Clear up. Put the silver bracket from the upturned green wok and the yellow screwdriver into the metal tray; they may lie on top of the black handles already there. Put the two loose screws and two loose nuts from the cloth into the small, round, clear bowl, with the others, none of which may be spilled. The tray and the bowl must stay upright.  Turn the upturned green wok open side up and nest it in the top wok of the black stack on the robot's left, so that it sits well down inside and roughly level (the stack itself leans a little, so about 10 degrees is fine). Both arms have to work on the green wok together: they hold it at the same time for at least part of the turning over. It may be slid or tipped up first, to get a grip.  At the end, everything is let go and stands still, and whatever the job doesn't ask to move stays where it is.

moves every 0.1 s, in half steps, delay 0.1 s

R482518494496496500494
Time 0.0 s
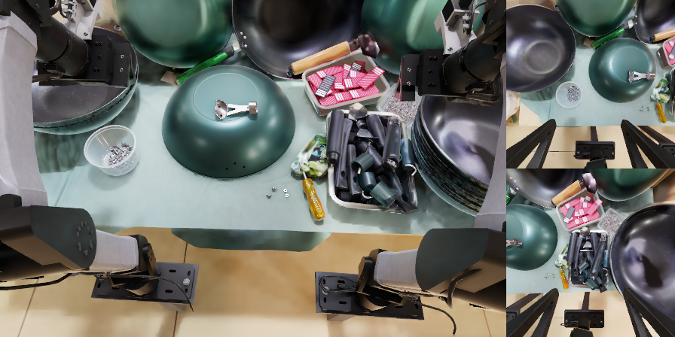C560 R570604344504589545600500492093 L434602355504588547600498496092

R466538487489494498494
R450554483485490498485
R448552479487492495488
R450546478490494494494
R470526485497498494500
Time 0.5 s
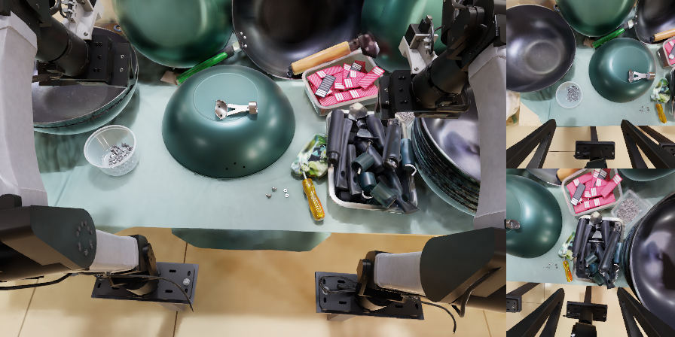C560 R560614342498594534600501501076 L434602355504588547600498496092

R471528486497500494489
R467534485495500493489
R452548479491496492494
R469532486494498494500
R472532488494500494488
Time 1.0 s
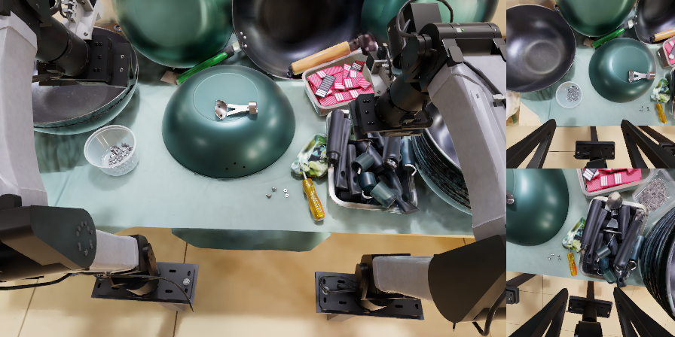C560 R550624337498597524600500509066 L434602355504588547600498496092

R468536488494500494488
R455554481490496494494
R467540485491498495500
R469542489491500495488
R466548492490498494488
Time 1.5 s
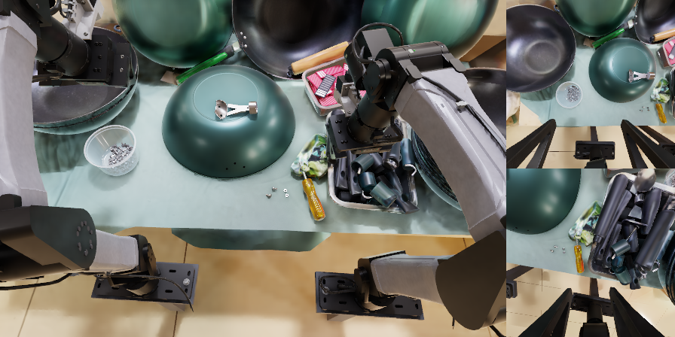C560 R542632334498599516599499515052 L434602355504588547600498496092

R455566486482494494493
R468550491487498495500
R475552495490500494494
R473560494490498497494
R472572488487496495500
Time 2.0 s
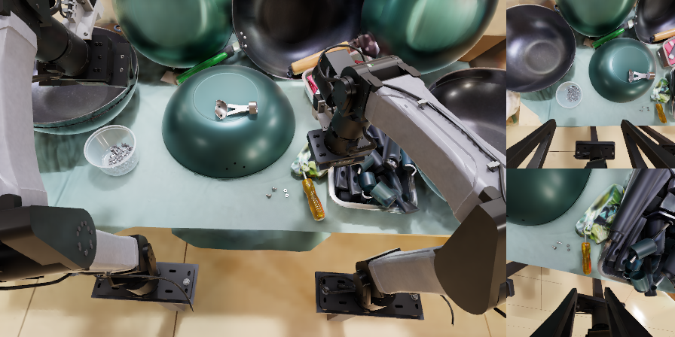C560 R535643331500600507598499521039 L434602355504588547600498496092

R479560492489498496500
R487550499494500499500
R494544503498500499500
R496544500496500500500
R497540498
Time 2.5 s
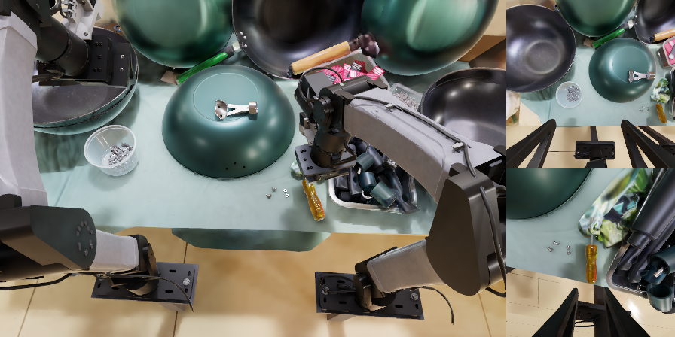C560 R531654330501600502597498523037 L434602355504588547600498496092

R497534498496498500500
R499528497
R499524497
R500522496494498499500
R500522496494498499500
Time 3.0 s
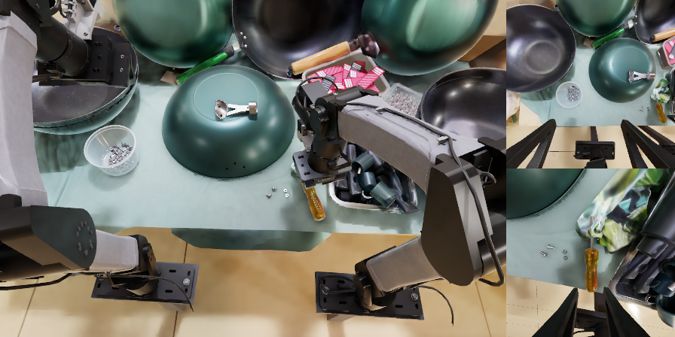C560 R531659331502600501597498523037 L434602355504588547600498496092

R500524493494498499500
R501520491494498499500
R501512491
R500508493
R501506491
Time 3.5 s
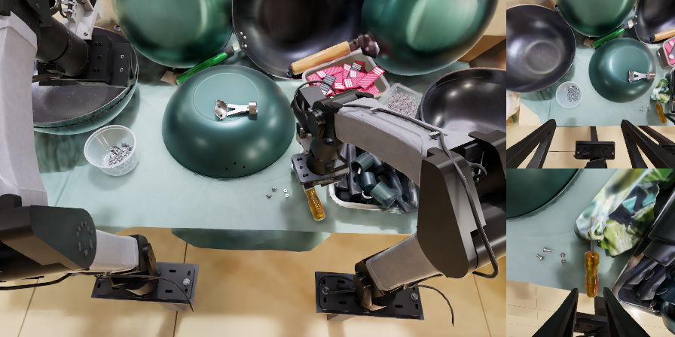C560 R531662331502600501597498523037 L434602355504588547600498496092

R501506491
R502506489494498499500
R502504489
R501502491
R501502491
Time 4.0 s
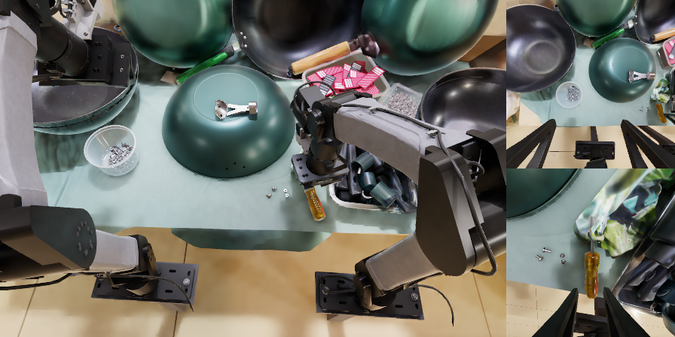C560 R531663331502600500597498524037 L434602355504588547600498496092

R502502492
R502500492
R501500494
R501500494
R501500494
R503500495
R503500495
R502500497
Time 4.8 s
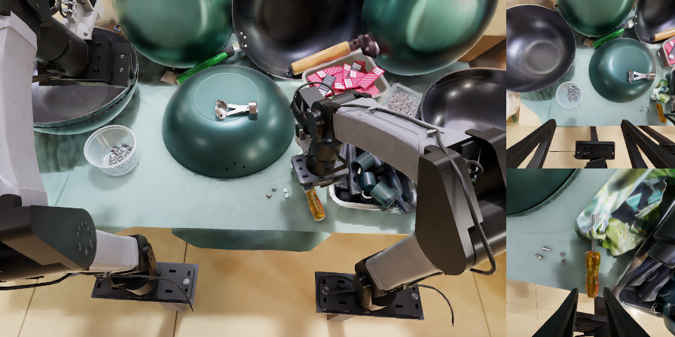C560 R531663331502600499597498524037 L434602355504588547600498496092

hold
hold
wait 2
R502516508
R503532515502498501500
R503544515
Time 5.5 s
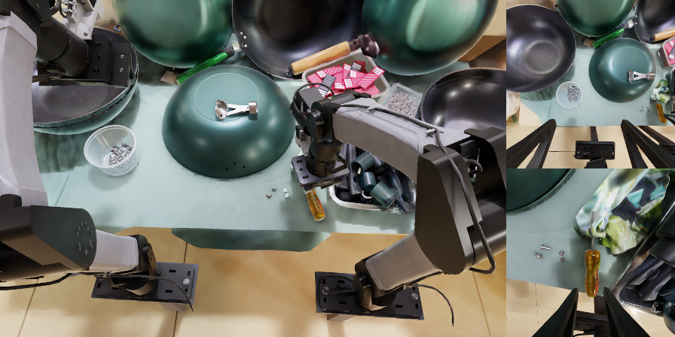C560 R531664330503600497597498525037 L434602355504588547600498496092

R497546521507498504500
R493538528511500504500
R493532533513502505500
R492524534513502505500
R493518533513502505500
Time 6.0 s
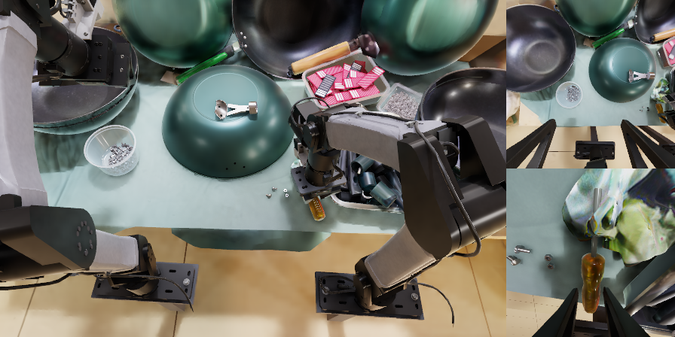C560 R532672328504600493596498527037 L434602355504588547600498496092

R494510531513502505463
R494504527513502505463
R495502525511502504478
R495502525511502504478
R495502525511502504478
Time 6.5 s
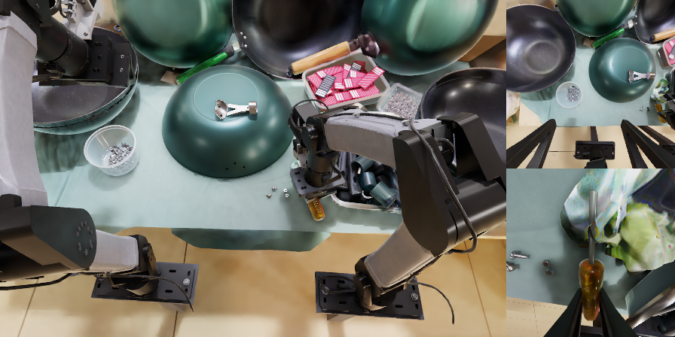C560 R532673329504600493596498527023 L434602355504588547600498496092

R500500504510502503490
R504496486510502503490
R509494468510502503490
R512492456506502501490
R512470456
R507444467
R503420479
